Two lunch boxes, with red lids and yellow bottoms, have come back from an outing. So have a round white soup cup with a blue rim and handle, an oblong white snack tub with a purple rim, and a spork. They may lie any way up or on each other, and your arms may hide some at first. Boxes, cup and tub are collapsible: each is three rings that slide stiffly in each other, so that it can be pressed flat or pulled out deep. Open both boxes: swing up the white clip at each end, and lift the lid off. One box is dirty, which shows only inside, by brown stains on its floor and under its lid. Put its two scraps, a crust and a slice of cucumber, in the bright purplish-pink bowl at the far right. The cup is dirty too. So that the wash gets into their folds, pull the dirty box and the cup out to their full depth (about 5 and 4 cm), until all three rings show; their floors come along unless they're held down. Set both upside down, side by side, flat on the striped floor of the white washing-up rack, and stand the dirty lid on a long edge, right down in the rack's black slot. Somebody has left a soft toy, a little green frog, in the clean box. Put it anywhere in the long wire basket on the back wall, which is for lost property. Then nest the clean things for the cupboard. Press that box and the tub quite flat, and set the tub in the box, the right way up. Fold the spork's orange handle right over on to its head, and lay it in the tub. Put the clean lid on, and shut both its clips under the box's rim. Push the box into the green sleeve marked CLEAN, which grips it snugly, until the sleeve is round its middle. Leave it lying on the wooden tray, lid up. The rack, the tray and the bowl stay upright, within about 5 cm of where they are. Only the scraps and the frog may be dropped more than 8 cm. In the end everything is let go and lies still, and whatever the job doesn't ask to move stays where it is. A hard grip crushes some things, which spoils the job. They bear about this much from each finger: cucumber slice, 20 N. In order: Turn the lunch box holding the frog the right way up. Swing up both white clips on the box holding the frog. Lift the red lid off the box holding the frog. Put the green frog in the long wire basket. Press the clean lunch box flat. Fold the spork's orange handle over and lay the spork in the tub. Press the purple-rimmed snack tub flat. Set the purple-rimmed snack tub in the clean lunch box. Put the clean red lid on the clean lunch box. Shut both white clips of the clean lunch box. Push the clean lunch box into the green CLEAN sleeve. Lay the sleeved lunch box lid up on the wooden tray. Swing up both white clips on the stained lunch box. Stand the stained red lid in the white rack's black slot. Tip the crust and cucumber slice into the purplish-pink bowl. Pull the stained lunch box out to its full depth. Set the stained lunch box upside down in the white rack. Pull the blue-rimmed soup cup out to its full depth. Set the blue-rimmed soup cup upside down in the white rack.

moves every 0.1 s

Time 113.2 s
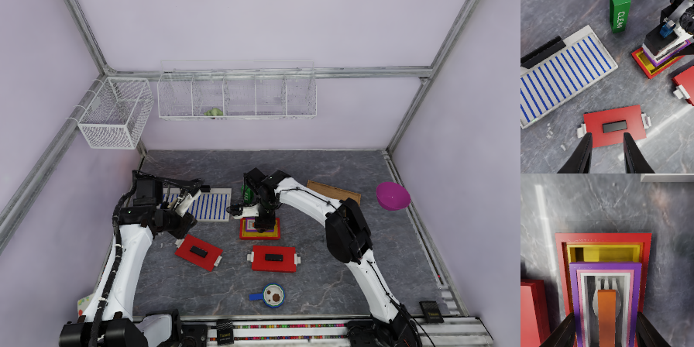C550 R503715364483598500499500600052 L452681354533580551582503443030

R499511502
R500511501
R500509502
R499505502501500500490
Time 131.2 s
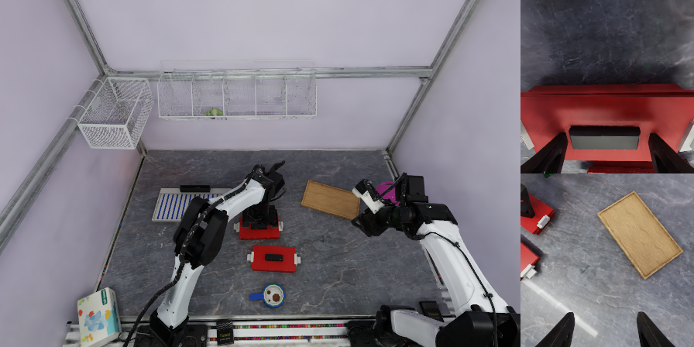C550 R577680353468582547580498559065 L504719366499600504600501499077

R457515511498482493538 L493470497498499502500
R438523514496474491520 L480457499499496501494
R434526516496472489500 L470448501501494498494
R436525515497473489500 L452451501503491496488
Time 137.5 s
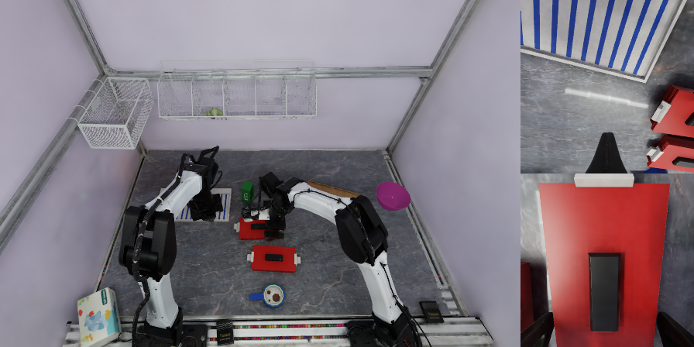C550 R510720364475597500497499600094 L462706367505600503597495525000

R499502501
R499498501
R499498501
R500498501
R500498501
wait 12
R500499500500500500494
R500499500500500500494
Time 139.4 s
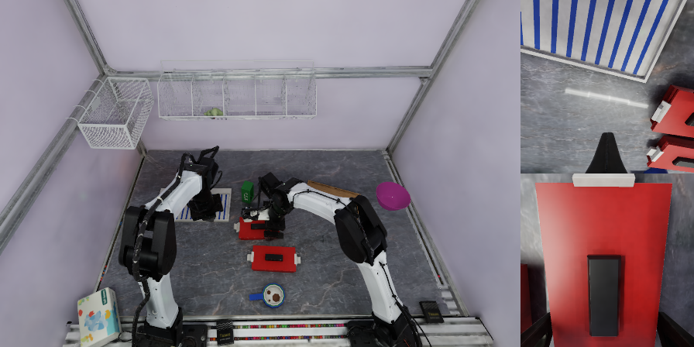C550 R509721364475597501497499600090 L462706367505600503597495525000

R500499500500500500488
R500500500500500500488
R500500500500500500488
R500500500500500500488
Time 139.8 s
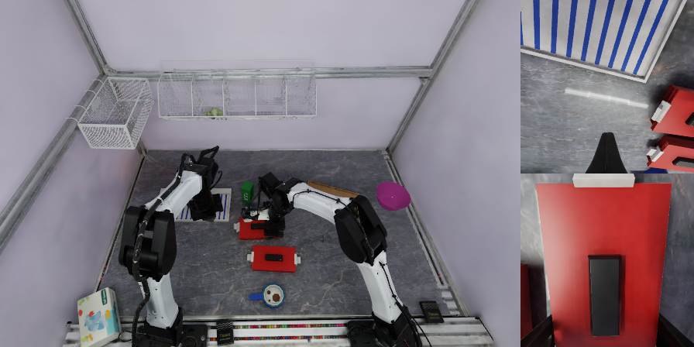C550 R509721364475597501497499600083 L462706367505600503597495525000

R500500500500500500494
R500500500500500500494
R500500500500500500494
R500500500500500500504
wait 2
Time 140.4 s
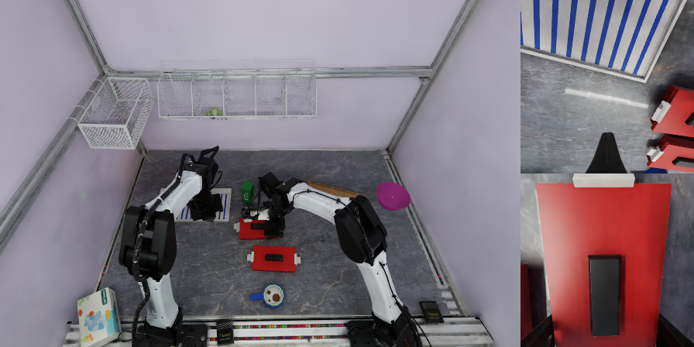C550 R509721364475597501497499600083 L462706367505600503597495525000

R500500500500500500514
R500500500500500500512
R500500500500500500509
hold
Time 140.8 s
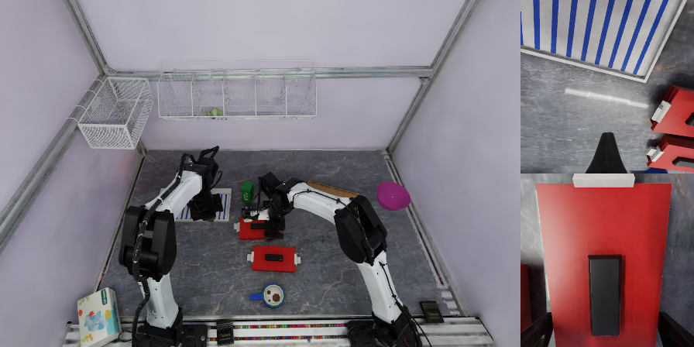C550 R509721364475597501497499600094 L462706367505600503597495525000

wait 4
R502500498499500499500
R503501496498500499500
R509483495497501498500
R515464495497502498500
R516455498496516498494
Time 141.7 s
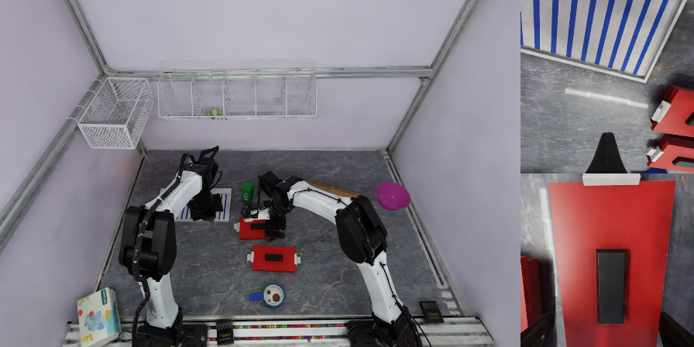C550 R511717363477597498498501600093 L462706367505600503597495525000

R515451499496529498494
R515459500494540498488 L500499500500499500500
R515469500493546497488 L500499500500498501500
R516478499491549496488 L524498500
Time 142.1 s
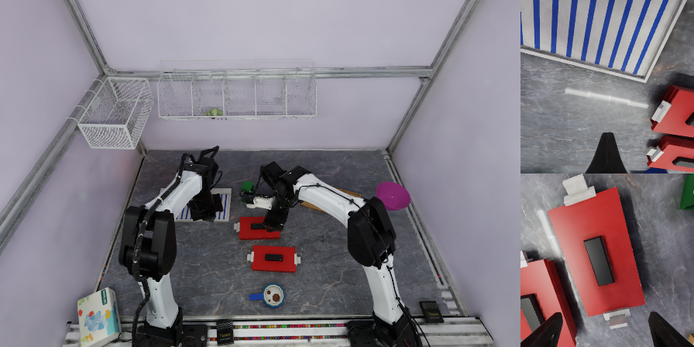C550 R512706363478598502531505595077 L462706366504600503597495525000

R516481499491551496488 L547496501
R515482500492551497488 L557498503
R515482500492552497488 L553499506502498499500
R514483500493552497488 L527506505502496500500
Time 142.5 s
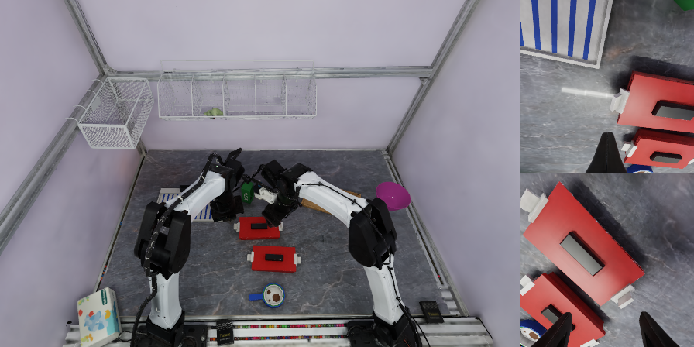C550 R514703363484599502571510570060 L479707365504600502598495521000

R514484501493552497488 L510511506502495500500
R514488501493552497488 L502508507502495500500
R514492501493552497488 L501506505502496500500
R514498502493552497488 L501503505502497500500
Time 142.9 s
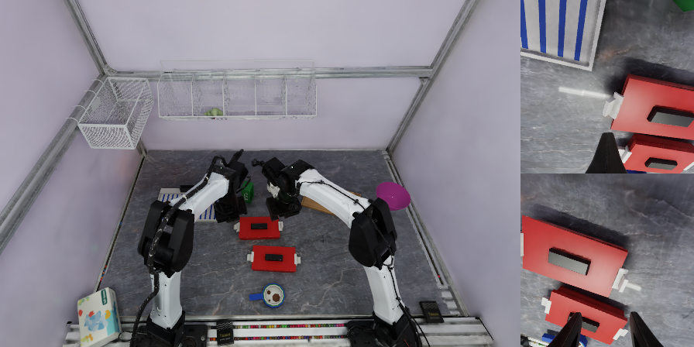C550 R516700364488599502595510528041 L481709366505600502597495523000

R514502502493551497488 L500502504
R512509503493545497488 L500501504
R510514503494540497488 L500501503
R507521503495527497488 L500501503
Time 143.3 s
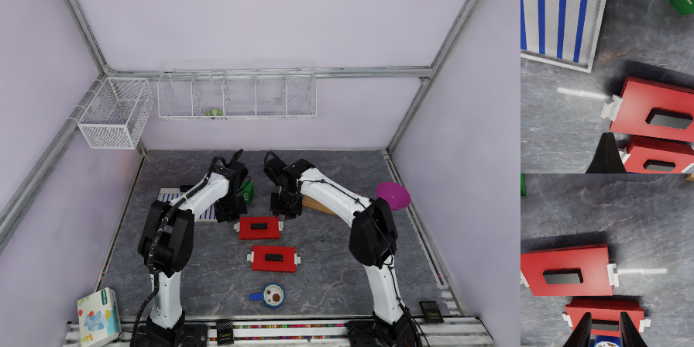C550 R518701365490599501599510487023 L481709366505600503597494524000

R506528501496516497488 L499501502
R505526500497509497488
R505521500498505498490
R504515502499503498493
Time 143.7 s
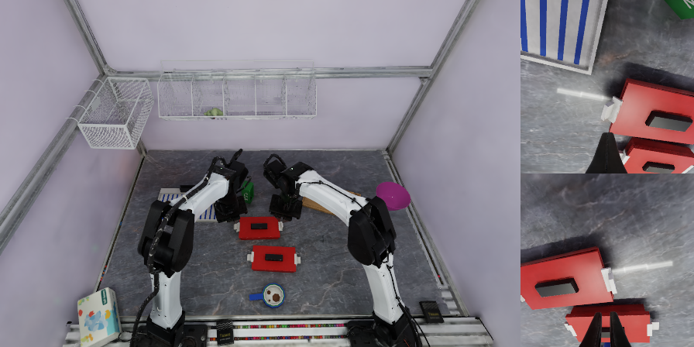C550 R518705365491600500597509479005 L481709367505600504597495525000

R504512502499502498495
R505512501
R505512501499502498500
R505511501
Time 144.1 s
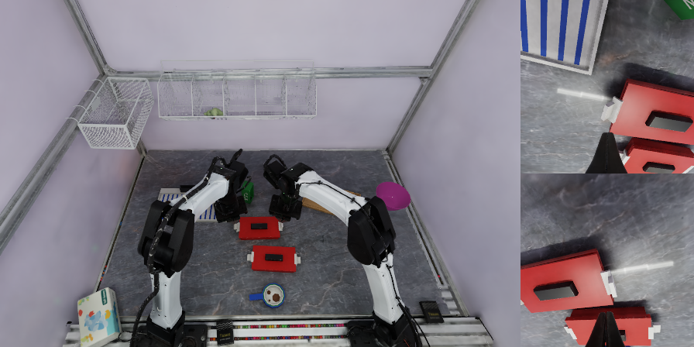C550 R518706365491600500597508478000 L481709367504600504597495525000

R504508500
R501503501
hold
hold
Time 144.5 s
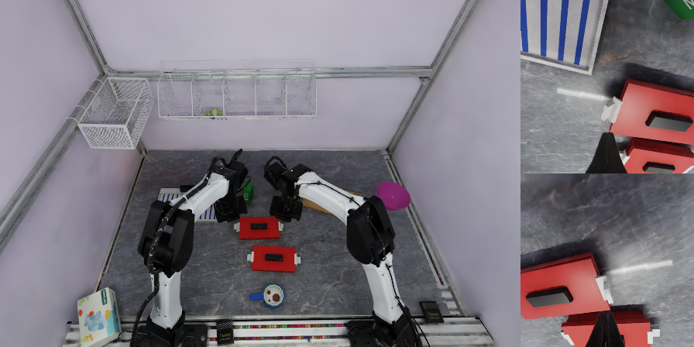C550 R519708366493600499597507477000 L481709367504600504597495525000

hold
R499509502 L501510502
R498519504501500501500 L502520504501501499500
R501523503 L501524504
R505522502 L500522504
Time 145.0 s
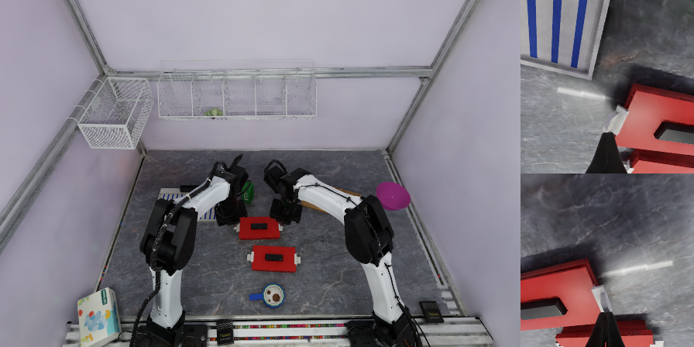C550 R520713366493600499597506476000 L481715366504600502597496525000

R506516503 L501516506
R505515503 L501514507
R501511503 L501511506
R497506503502498502500 L501512505
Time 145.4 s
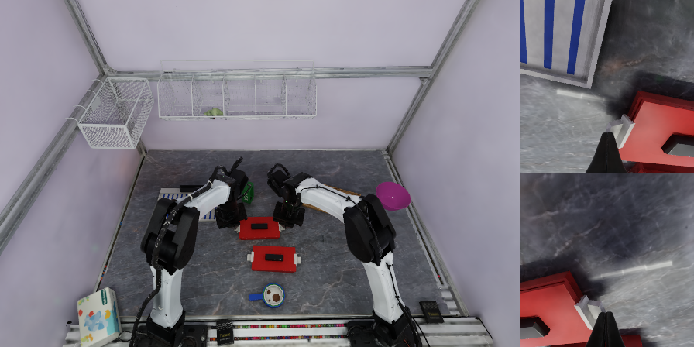C550 R523717366494600499597506475000 L480719366504600503597495525000

R496503502501498502500 L501512505501500499500
R496505502 L501513504
R496505502 L501511504
R496508501 L500507503
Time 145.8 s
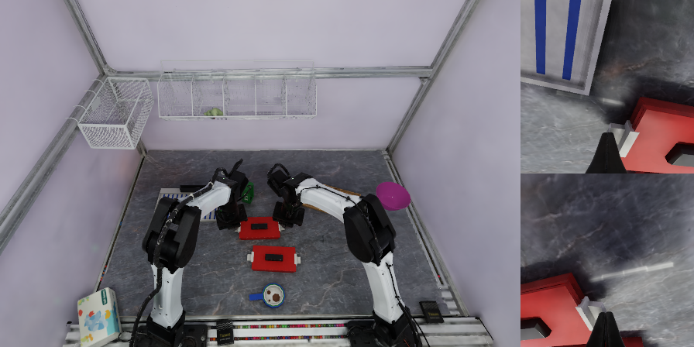C550 R522718366493600500597506475000 L481721366504600503597495525000

R496511500 L500506502
R496512500 L500506502500501499500
R496511499 L500506502
R497508498499498500500 L500506502
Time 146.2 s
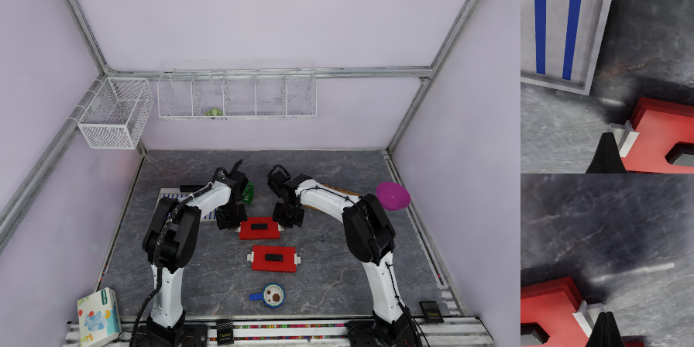C550 R522719367493600500596507475000 L481721366504600503597495525000

R497507498 L500506502
R498507498 L500506502
R498507498 L500506502
R498507498 L500506502
R498507499 L500506502
R499506499 L500506502
R499506499 L500506502
R499506499 L500506502
R499506499 L500506502
R499506499 L500506502
R498493497 L499493500499500500500
R497480495498499499500 L499479498
R494468497 L500467499
R491455499500499501500 L502455503501501499500
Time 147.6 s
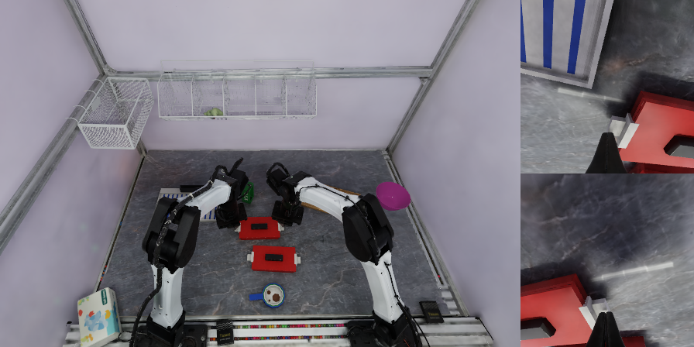C550 R521716368493600500597507475000 L480718366503600502597497525000

R493462497 L502461503
R498476492 L501472500
R501485490 L500481496
R500486493 L501484498
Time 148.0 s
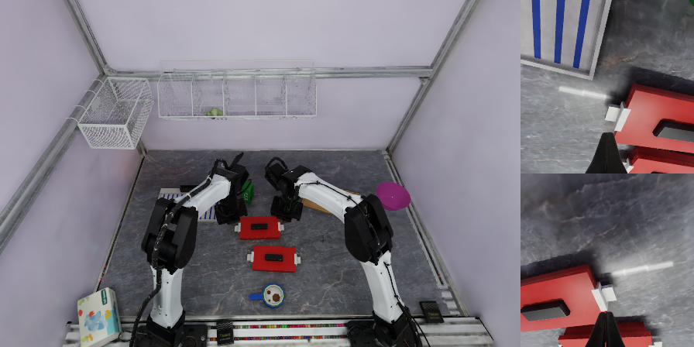C550 R520711368493600500597507475000 L480714366503600501597497525000

R499486494 L501484501502500498500
R498486496 L502484502503500498500
R497486497 L502485502503500498500
R497487499 L502488502503500498500
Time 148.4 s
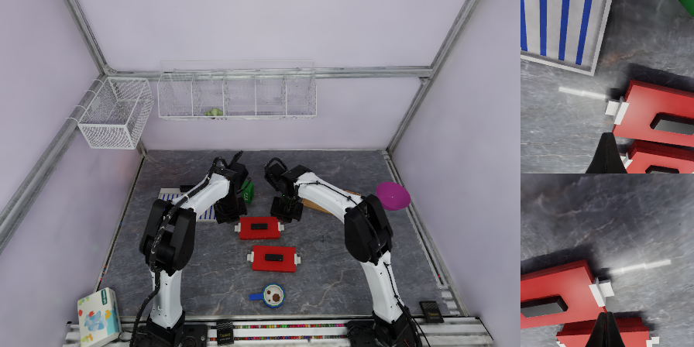C550 R520710367494600498597505476000 L480710367503600503597496525000

R498489500 L502494501
R499491500
R499493501 L501502500
R499496501 L501502501
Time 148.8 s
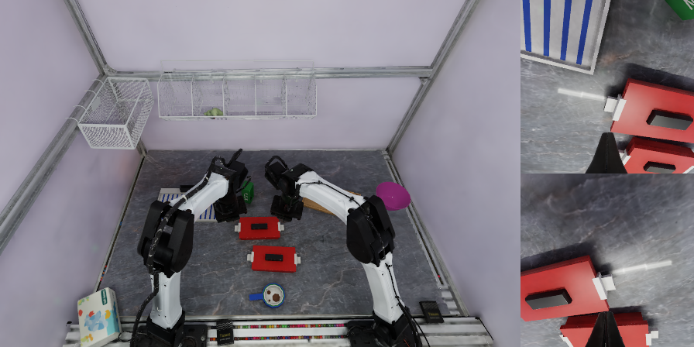C550 R520708366493600500597507476000 L481709367504600504597495525000

L500502501
L501502501
L500502500
L500502500
L500502500
L500502500
L500502500
L500502500
L500502500
L500502500
L500502500
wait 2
R491492516514490507540 L503496506509514495540
R481484531528479513540 L506489511519528489540
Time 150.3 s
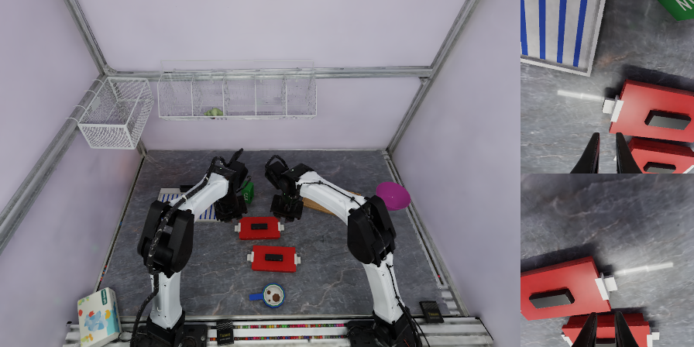C550 R519707367490599503597510479027 L481710367506600506598493520028

R479480535536473516540 L505486509525537485540
R478478537539470517527 L503477510530540483540
R479482537539470516519 L504475513532541482540
R480485536538471516506 L506480512532543482529
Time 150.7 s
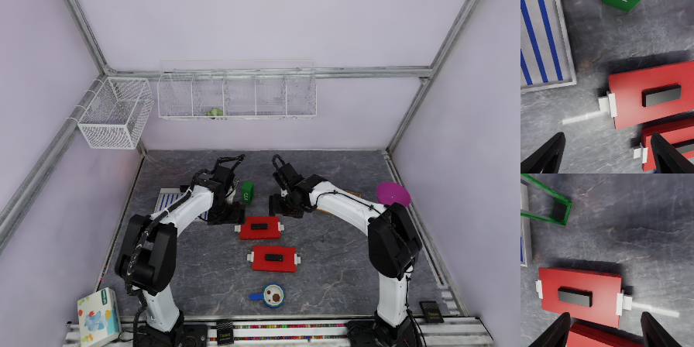C550 R515703372472592528596526512065 L481707366526594520596477483086

R481486536537471516500 L507486510532544483513
R481483536538472517500 L507488507532544483505
R481481536539472517500 L507487506533544482500
R480480533539471518500 L508486506534544481500
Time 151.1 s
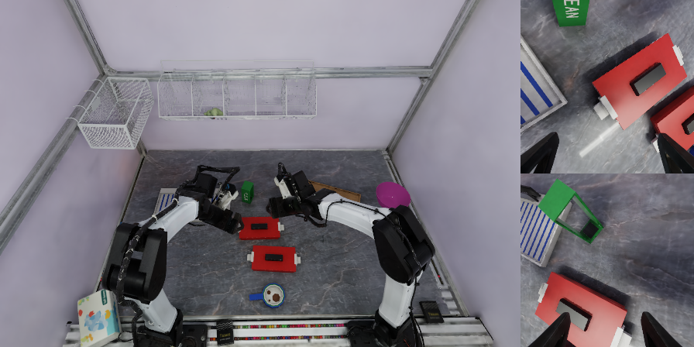C550 R513704378452577542585530543065 L480708365549583525577471444095

R479479531540470518500 L508488504534545481500
R480479529540470519500 L508491501534545481500
R481486526541470518500 L508497497532545481500
R482496523540469517500 L507505493530544481500
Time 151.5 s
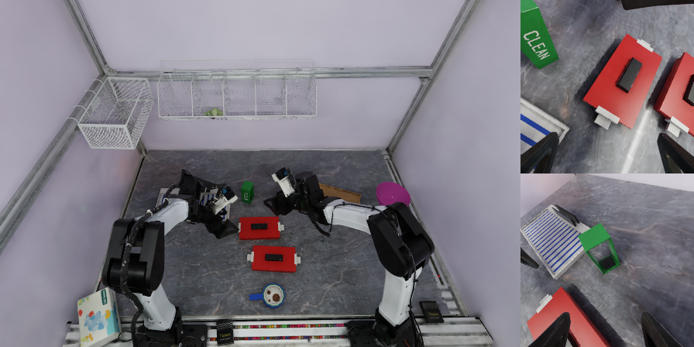C550 R509701385430553548566523571065 L480708365571567521545479413095

R485506519539469516500 L506509495528542481500
R487509517539468516500 L505508500529539481500
R487510515532474514500 L515506503524529484500
R484509514526479512500 L525508499518521487500
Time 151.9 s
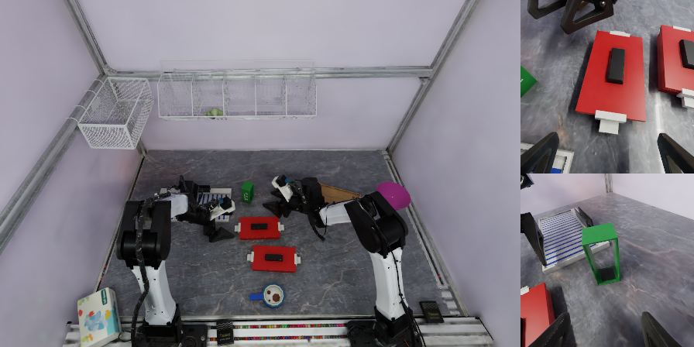C550 R507711391414534539545511589065 L481715366583555507512494401095

R479497513520486509500 L523501496512513490500
R477492511515491507500 L517496498508508492500
R485493506510494504500 L509493499505504493500
R490498501507496503500 L506493499503502494500
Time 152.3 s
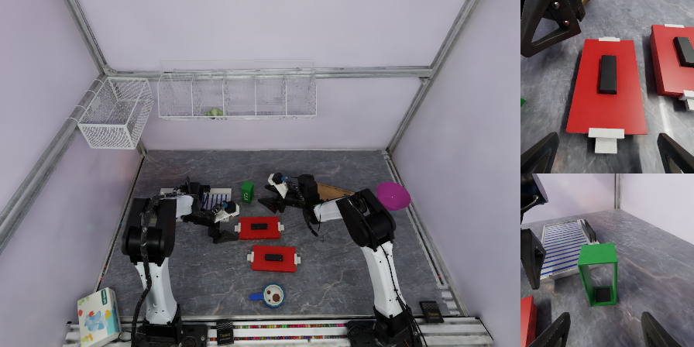C550 R502709395410525536538503592065 L485716365586552504504500400095

R495504497505496502500 L505494499503502494500
R498506498504497502500 L505494498502502494500
R498506498504497502500 L504495497501502495500
R499505498504498501500 L503498497500501497500
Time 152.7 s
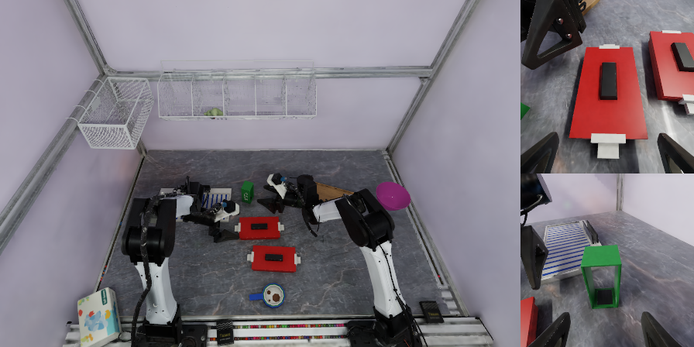C550 R501710395410524535537502593065 L486714365588548504503503400095

R499504499503498501500 L501500497
R500500499503499501500 L500501498
hold
hold
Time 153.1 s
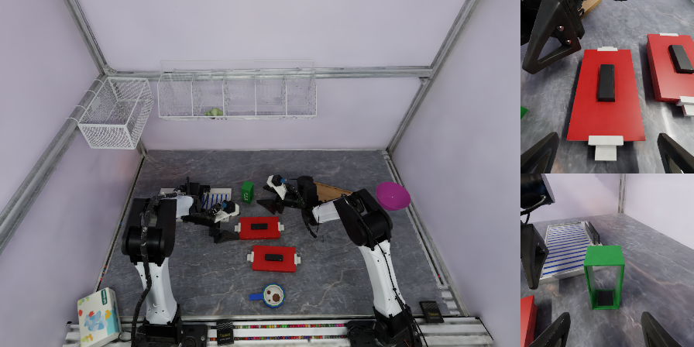C550 R501710395409522535535499594065 L486714365588547503503502400095

R501502500
R501504499
R501504499
R501503500
R501503500
R501503499
R501503500
R501503500
R501503499
R501503499
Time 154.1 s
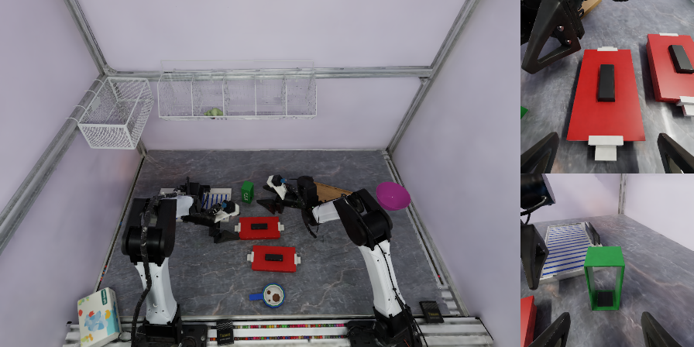C550 R501710395409521535535499594065 L486714365588547503503502400095

R501502500
hold
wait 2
R493504503499499500500 L506505503501500500500
R486507505499498499500 L512509507502499500500
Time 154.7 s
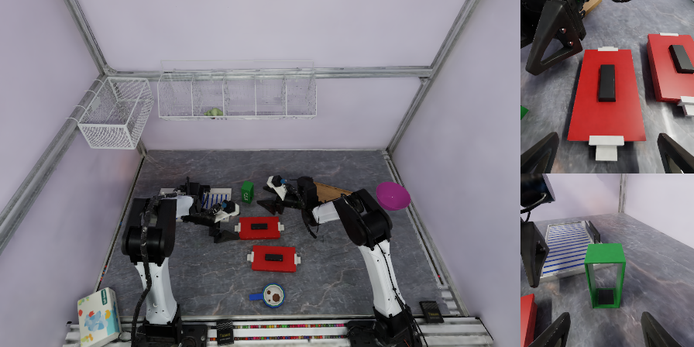C550 R501711395409522534535499594065 L487714365588547504503503400095

R485505505 L512510507
R482500505 L514510505
R482495506 L512508504
R483494508 L510508504500499500500
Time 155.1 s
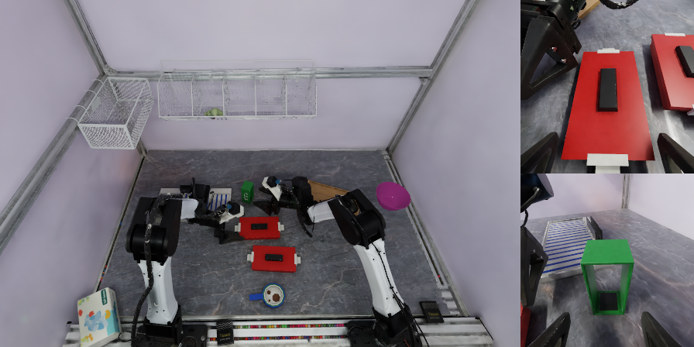C550 R497714396408524532533501594065 L491717365589546504503503400095

R487495507 L507507503
R489496506 L506507503
R489495506 L506506503
R488495507 L508506502
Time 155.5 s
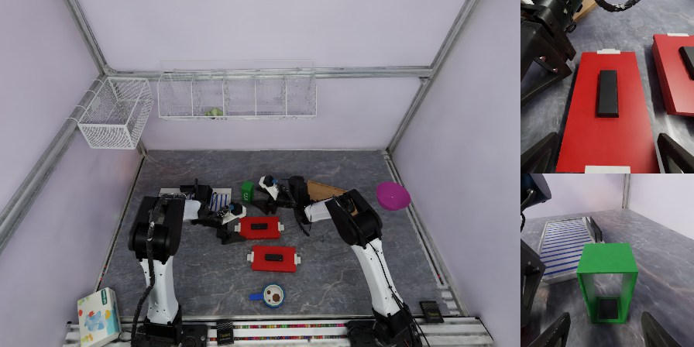C550 R494714396408524532533500594065 L493718365589545504503503400095

R487494507502500502500 L508507501
R487495507 L508507501
R490494505 L505506503
R493492504 L502505504
